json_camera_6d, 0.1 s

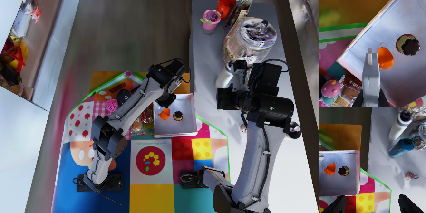R 238 -37 636, -2 -17 98, 100 -2 2, 71. L 10 -22 808, 2 28 96, 76 62 -20, 15. Camera 889, 1 -33 -94
{"right": {"position": [0.238, -0.037, 0.636], "rotation": [-0.020, -0.985, -0.174, 1.000, -0.023, 0.015], "gripper": 0.071}, "left": {"position": [0.010, -0.022, 0.808], "rotation": [0.655, -0.727, 0.205, 0.755, 0.625, -0.198], "gripper": 0.015}}

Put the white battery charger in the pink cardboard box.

{"right": {"position": [0.238, -0.037, 0.636], "rotation": [-0.021, -0.985, -0.173, 1.000, -0.024, 0.016], "gripper": 0.071}, "left": {"position": [0.042, -0.003, 0.781], "rotation": [0.604, -0.780, 0.166, 0.794, 0.572, -0.205], "gripper": 0.000}}
